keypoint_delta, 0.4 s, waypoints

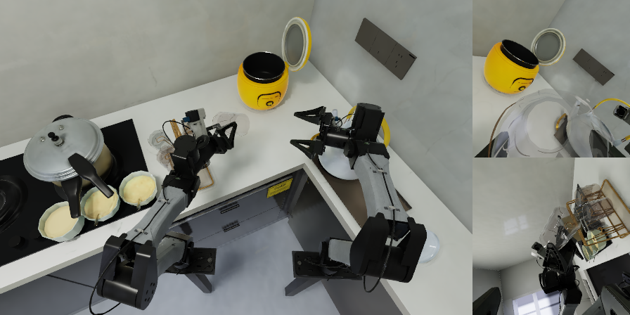R 166 597 481, -92 14 38, 1 95 -32, 91. L -41 626 517, 55 3 84, 68 -59 -43, 74. Camera 900, -1 84 54, 100 1 0

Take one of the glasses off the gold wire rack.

R474538509497507504482484440 L557535488480473499553467475
